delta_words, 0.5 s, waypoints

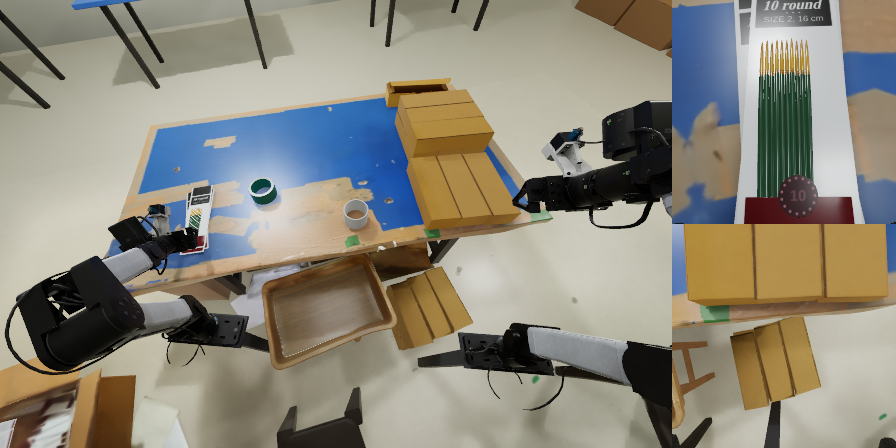R 421 436 316, -1 90 44, 100 0 2, 88. L -539 661 381, -16 68 72, 98 4 18, 87. Camera 735, -4 85 52, 100 5 0

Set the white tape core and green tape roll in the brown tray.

R left 86 down 34 away 24 tipaway 1 ccw 8 close 9 L right 41 up 51 away 49 tipnear 6 cw 3 tipright 2 open 1
